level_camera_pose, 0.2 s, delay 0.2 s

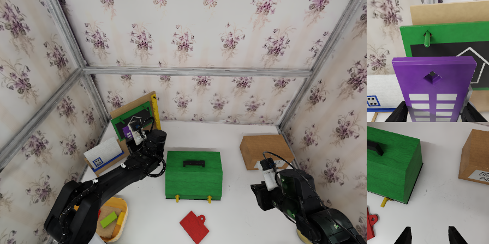R 262 606 270, -19 70 68, 96 0 27, 37. L -227 606 500, -66 19 73, 75 3 66, 59. Camera 851, 0 72 70, 100 1 0
R566652318481570568596500527037 L443652375434519573575503566059

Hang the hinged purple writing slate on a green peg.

R566652318481570568596500527038 L443650375434518573574500567017
